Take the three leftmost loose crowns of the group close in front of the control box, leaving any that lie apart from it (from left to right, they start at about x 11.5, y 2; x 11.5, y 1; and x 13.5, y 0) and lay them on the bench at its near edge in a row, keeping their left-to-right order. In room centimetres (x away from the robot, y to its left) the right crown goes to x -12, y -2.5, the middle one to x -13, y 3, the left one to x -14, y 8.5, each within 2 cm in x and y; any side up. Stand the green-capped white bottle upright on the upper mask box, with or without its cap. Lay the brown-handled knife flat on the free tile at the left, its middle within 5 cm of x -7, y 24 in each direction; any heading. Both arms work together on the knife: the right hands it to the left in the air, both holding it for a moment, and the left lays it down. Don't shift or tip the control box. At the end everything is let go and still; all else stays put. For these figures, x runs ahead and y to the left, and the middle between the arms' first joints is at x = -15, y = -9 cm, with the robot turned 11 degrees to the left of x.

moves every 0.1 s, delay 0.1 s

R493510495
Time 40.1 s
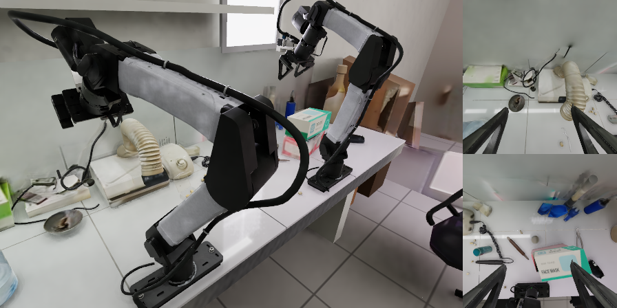C529 R554555501469587538577500564092 L420552389446559561576502565092

R487521491501501501500
R482526484502502502500
R483524479503504502500
R483522478503505502500
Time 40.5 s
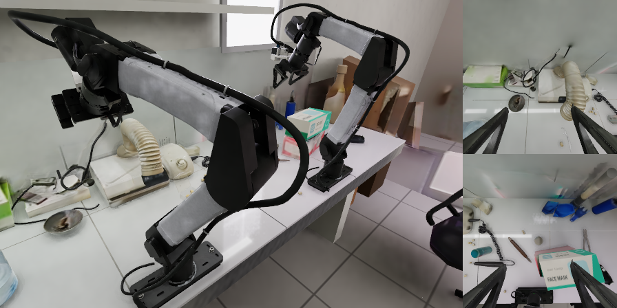C529 R547565496468587537575500566092 L420552389446559561576502565092

R484520477503506502500
R484519476503507502500
R484517474503507503500
R485513472504508503482
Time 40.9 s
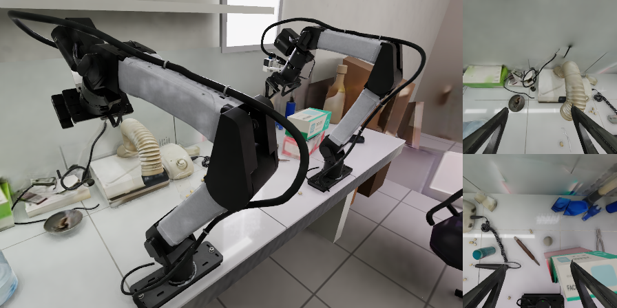C529 R540573487467587538574499567092 L420552389446559561576502565092

R486509471504509504482
R486506471504509504492
R486504472504510505500
R486502472505510505500
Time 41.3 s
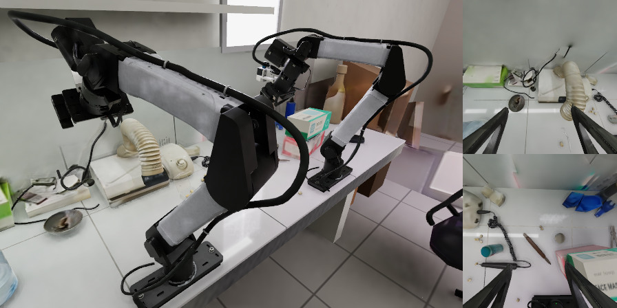C529 R533578474467586539574498567075 L420552389446559561576502565092

R486502472505510505500
R485503472504511505500
R485506472504511504500
R485506471504510503500
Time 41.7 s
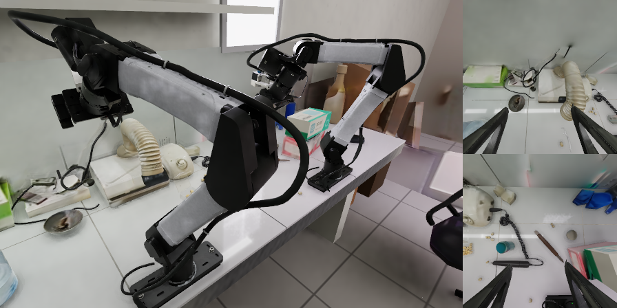C529 R527580461465584542576499566075 L420552389446559561576502565092

R484504471504510504500
R482501471504510506500
R479497471504509508500
R477497472504509509500
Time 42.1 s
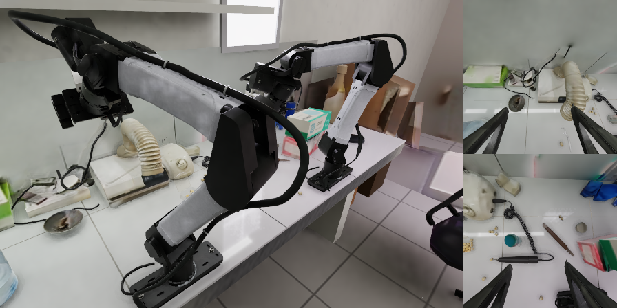C529 R522586449469584545577494563075 L420552389446559561576502565092

R476501472503508510500
R476505473503508509500
R476510478503507510500
R476512483503506510500
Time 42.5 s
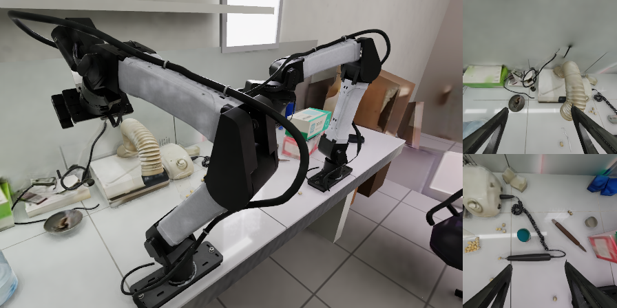C529 R516593439469581549580494560075 L420552389446559561576502565092

R481513489503505508500
R487513493503504506500
R492510496503503504500
R495509499503503503500
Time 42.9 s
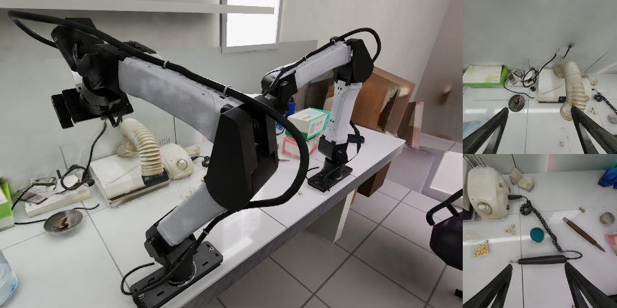C529 R511598435466580550582498558075 L420552389446559561576502565092

R495509500503502503500
R496510501503502502500
R497509502504501502500
R496507501504501502500
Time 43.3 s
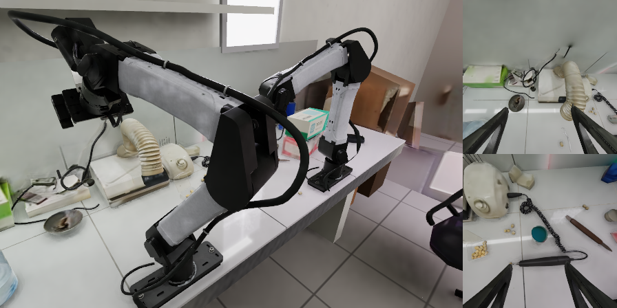C529 R510601434466579551583499556075 L420552389446559561576502565092

R496506501504501502500
R496507501503501502500
R497506502503501502500
R498503502503501502500
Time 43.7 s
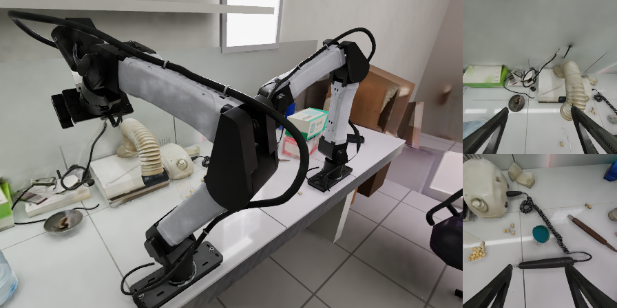C529 R510604434466579552583499556075 L420552389446559561576502565092

R498500502503501502500
R498499502503501502500
R498499502503500502500
R498499501503500502500
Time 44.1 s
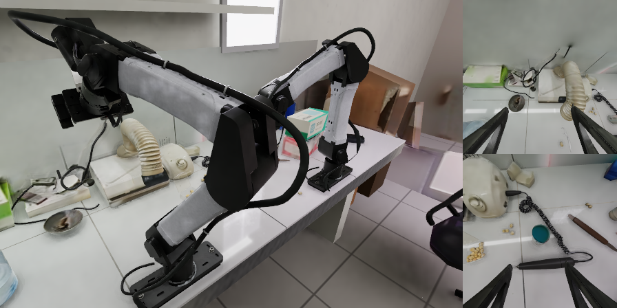C529 R509604434466578552583499556075 L420552389446559561576502565092

R499499501
hold
hold
hold
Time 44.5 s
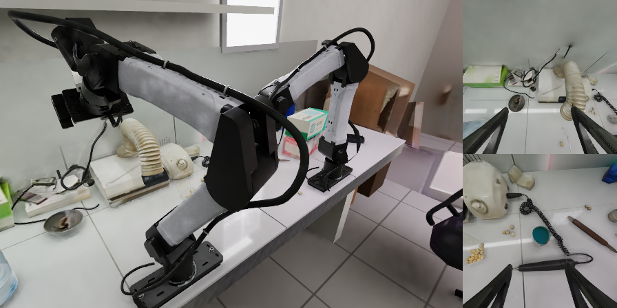C529 R509604434465576554583499556075 L420552389446559561576502565092

hold
hold
R497508505
R494516510
R493525517
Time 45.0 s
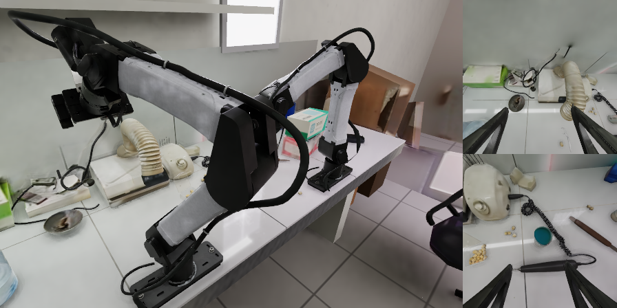C529 R508606434462576553583502556075 L420552389446559561576502565092

R492529523501500496500
R496521518501499495500
R497519515500498495500
R496517512499498496500
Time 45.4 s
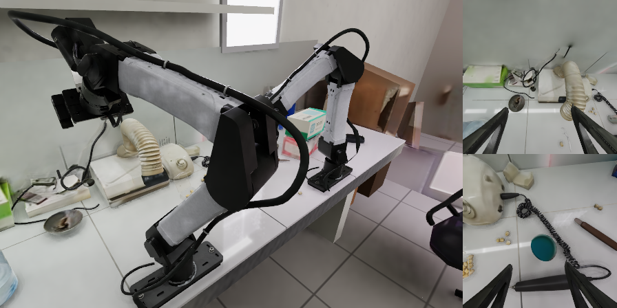C529 R505613440463575554584502555075 L420552389446559561576502565092

R496518513499498496500
R498516511500498495500
R498513509499498496500
R498511508499498497500
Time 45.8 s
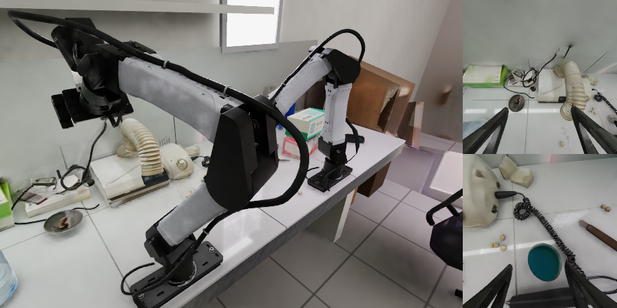C529 R503618443464576554583501555075 L420552389446559561576502565092

R499510508499499497500
R499510507499499497500
R499510507499499497500
R499510507499499497500
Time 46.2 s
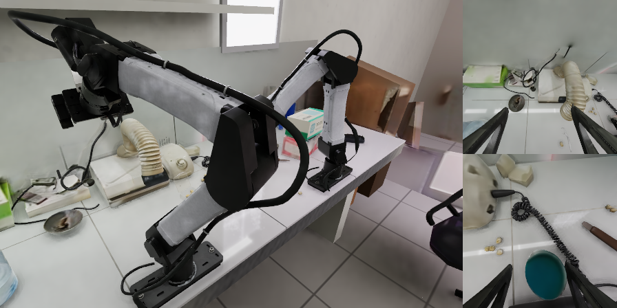C529 R502621444463576554583501555075 L420552389446559561576502565092

R499508507499499497500
R500506505499499497500
R501504503498499497500
R501503503
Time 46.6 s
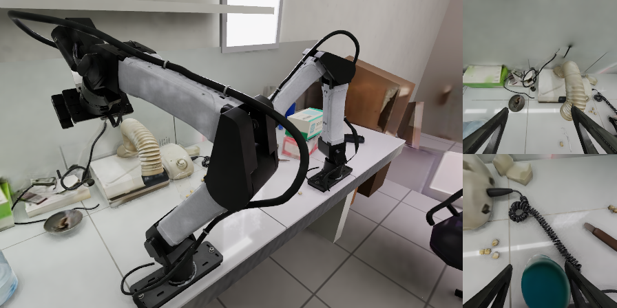C529 R502622445464576555583500555075 L420552389446559561576502565092

R501502503
R501502503
hold
hold
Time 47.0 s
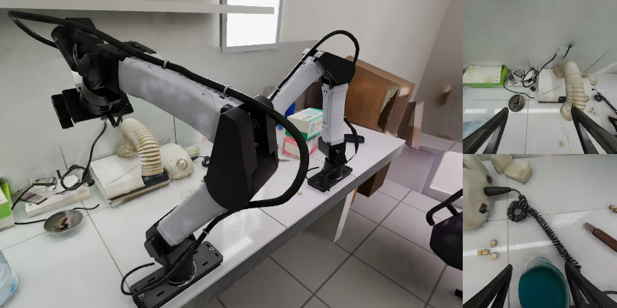C529 R502623446465577553583499556075 L420552389446559561576502565092

hold
hold
hold
hold
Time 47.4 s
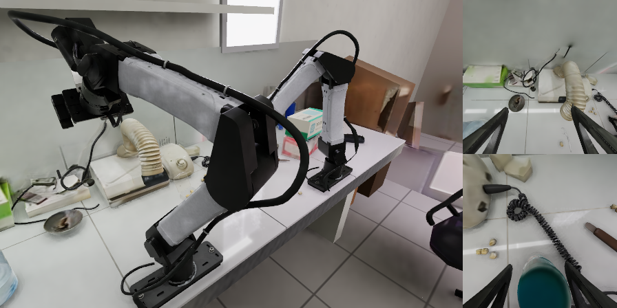C529 R502623446465578553583499556075 L420552389446559561576502565092

R500499500501500501460
R500499500501500501460
R500499500501500501481
R499499500500500501494
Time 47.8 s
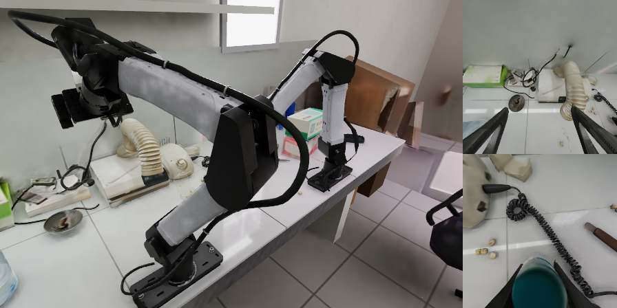C529 R502623446465578553583499556041 L420552389446559561576502565092

R499499500500500501494
R500499500500500501494
R502485501500500500504
R504471501
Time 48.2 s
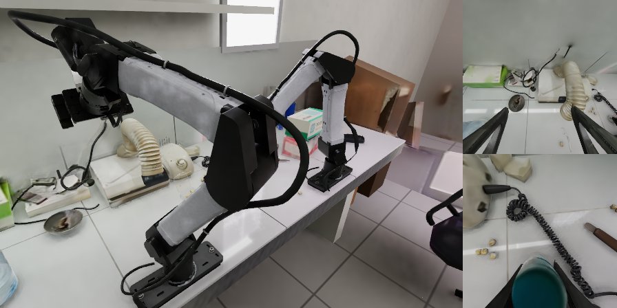C529 R502623446466577553583498556041 L420552389446559561576502565092

R510451507
R508433511498500507500
R509423517498500510500
R512424520498500509500
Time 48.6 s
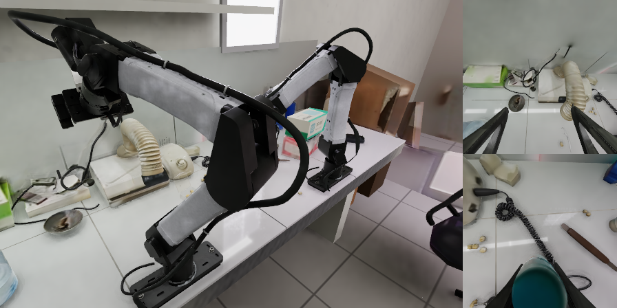C529 R512609451470578554583494555041 L420552389446559561576502565092

R516428521498499507500
R518431521498498506500
R523435524498498506500
R528439526499497506500
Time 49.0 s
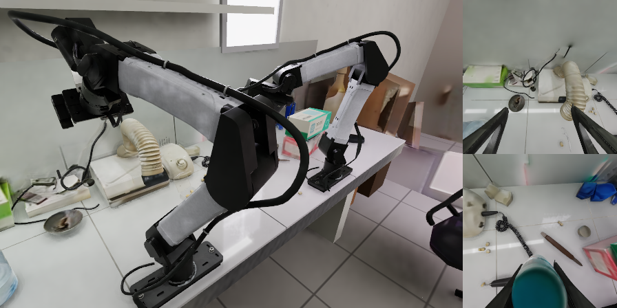C529 R522590460470578555584495554041 L420552389446559561576502565092

R529453526499497505500
R526464523499496504500
R526473521499495503500
R517480513499495502500
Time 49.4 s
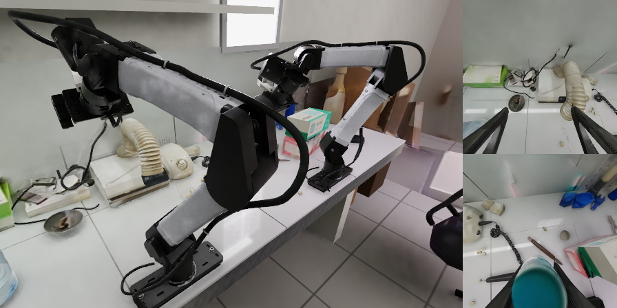C529 R533579470468577555585498552041 L420552389446559561576502565092

R519486513500494501500
R524492516499495500500
R531494520499495500500
R521495512499494501500
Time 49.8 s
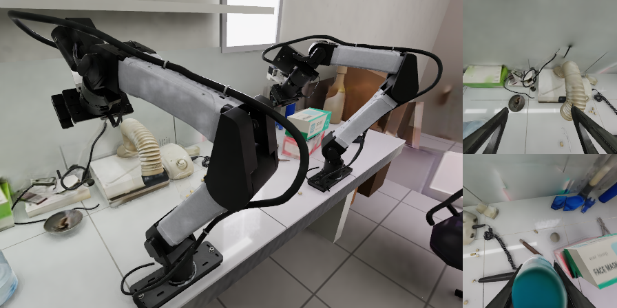C529 R543576477468577556586499551041 L420552389446559561576502565092

R519497511499492500500
R521499514499492500500
R527499518499493500500
R516497510499491501500
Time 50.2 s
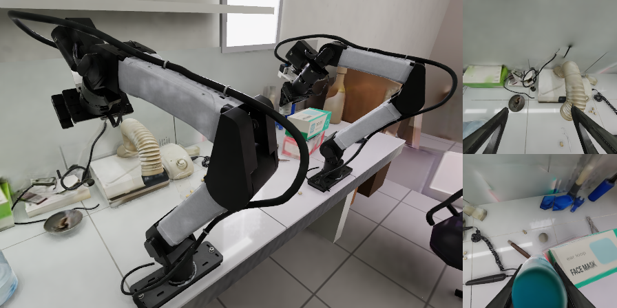C529 R554576485471577556588498548041 L420552389446559561576502565092

R513497509499489501500
R516498513499489502500
R522497518500490502500
R511496510501488503500
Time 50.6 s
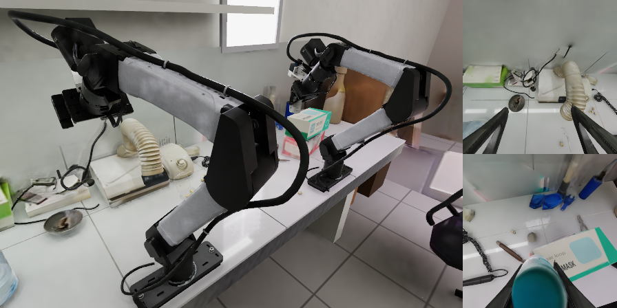C529 R565577491473579556589498546041 L420552389446559561576502565092

R508494511502486504500
R512494515502488504500
R516494519501489503500
R509491516503488504500
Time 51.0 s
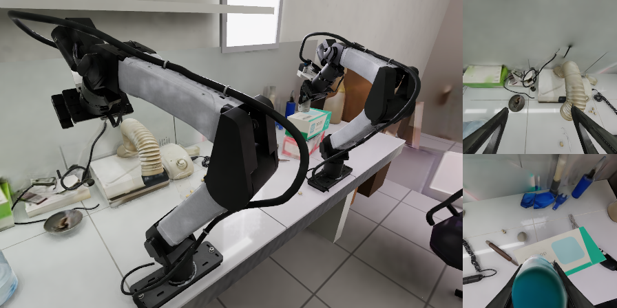C529 R574579496472580553588499548041 L420552389446559561576502565092

R503491513505488504500
R501490511506490504500
R500492511506492504500
R500495510505493504500
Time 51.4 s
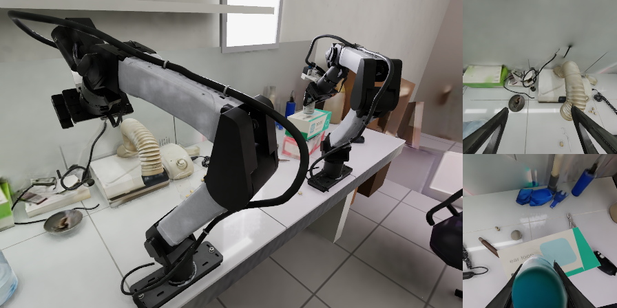C529 R578581500470580551585499552041 L420552389446559561576502565092

R498495507504494504500
R495499504503495504500
R493501502502496504500
R493504501501496504500
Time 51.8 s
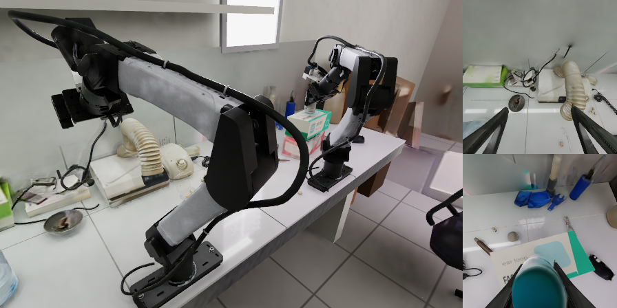C529 R579582502468579552584498554041 L420552389446559561576502565092

R493503501501497504500
R493503501502497504500
R493500500502497504500
R494499499501498504500
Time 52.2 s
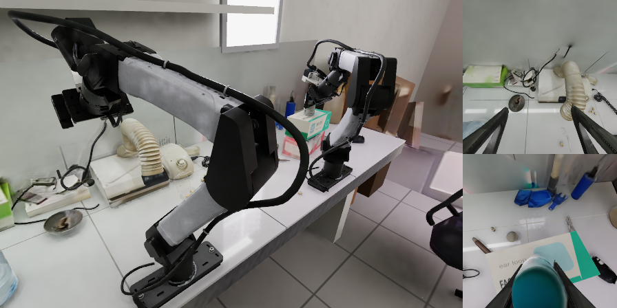C529 R579584502468579553584498555041 L420552389446559561576502565092

R494498499500498504500
R494498499500498504500
R494498499501498504500
R494498499501498504500
R495498499500498503500
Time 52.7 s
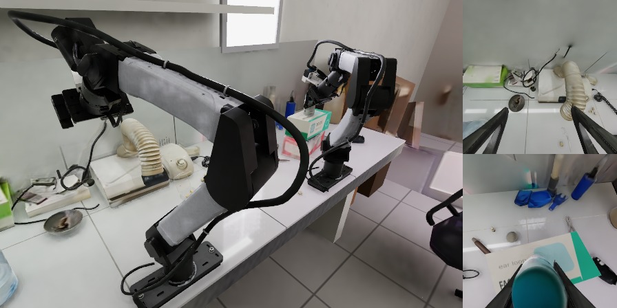C529 R579584502467578553584498555041 L420552389446559561576502565092

R496498499500498503500
R497499499
hold
hold
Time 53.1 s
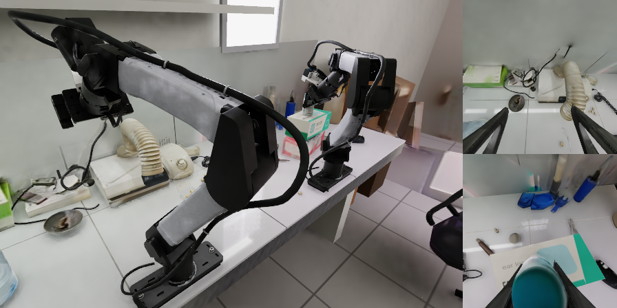C529 R577583502464577553583501556041 L420552389446559561576502565092

hold
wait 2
L510502505497504501500
R501501500 L520504510495508501500
R501501500500501499530 L529506516492512502500
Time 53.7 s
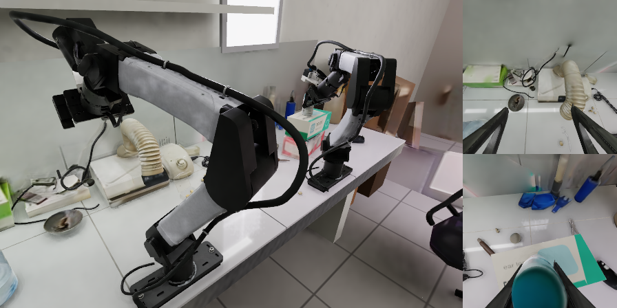C529 R577583502463577552582501557041 L423554390450561561578502562092

R501501500500501499530 L534504517490513504500
R501501500500501499516 L528502513491510505500
L526499512491509506486
R501500501 L527498514491510506486
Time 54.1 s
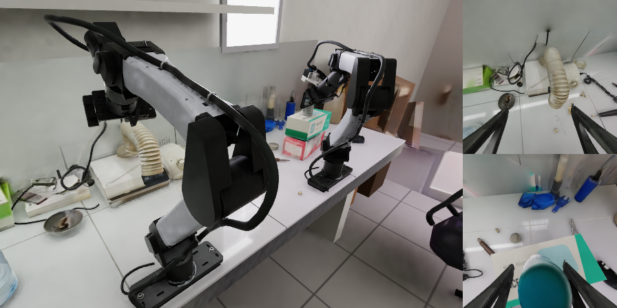C529 R578584502464577552582501557070 L435558397460568562588509547085

L524496513493509505493
R506493493500499500500 L524496513493508505500
R511487485500497500500 L527499515492509505500
R511481486503496500500 L523499515493508504500
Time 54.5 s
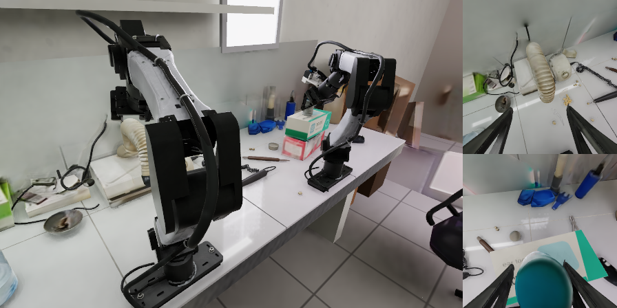C529 R580586498465581548584504554070 L447559403468572561594516530078

R508469485508492499500 L519499514494507504488
R508463479509489499500 L519500514494507504488
R508462475510488499500 L522501515494508503494
R491469480512486499500 L520504516494509503500
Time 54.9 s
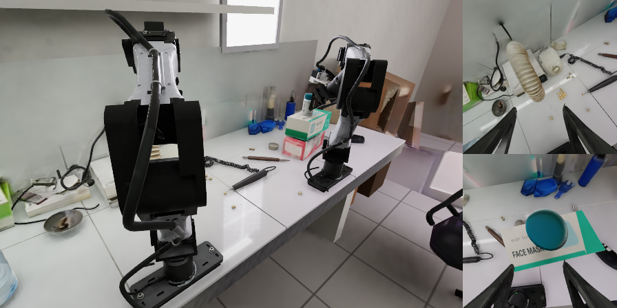C529 R584580488463582545583507556070 L456562408474577557596521516067

R474478483512485498500 L518505516494509503500
R464484481509487499500 L518507516493510503500
R474490486505493501500 L512501511496507503500
R476497487501498501500 L510502512496508503489
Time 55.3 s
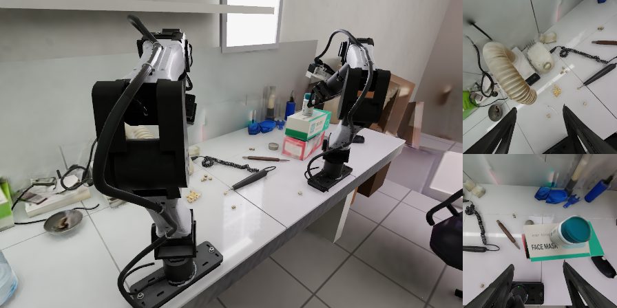C529 R576574481458577548572496569070 L462567413479583552597523503067

R472503487498499501500 L511505513495510504489
R466505481497500501500 L514510517494513504494
R481504487496506501500 L511507513496510503500
R484509490496509500500 L510507514496511502500
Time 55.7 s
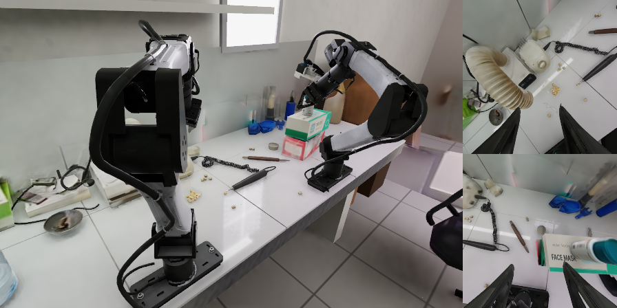C529 R564575475451576543562495578070 L465572417481586547596526492055

R480511491497507500500 L510510516496512502500
R473513486498505500500 L512515519494514502500
R486509495499509500500 L511510514496512501500
R489515500500510500479 L510512514496513501489
